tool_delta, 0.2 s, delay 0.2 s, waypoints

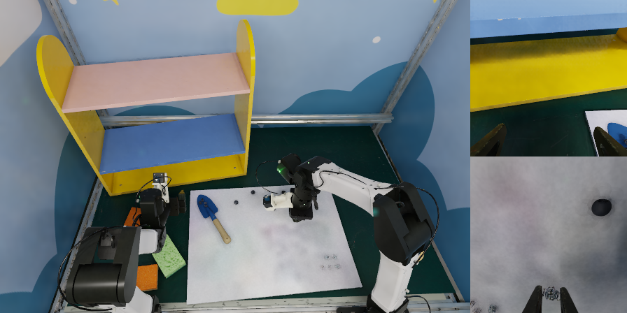R 214 821 426, 2 100 -3, 11 2 99, 16. L -214 808 504, 1 46 89, 100 -3 0, 92. Camera 875, 1 77 64, 100 -2 0

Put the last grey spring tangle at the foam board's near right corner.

R456450487498501485495 L500500500
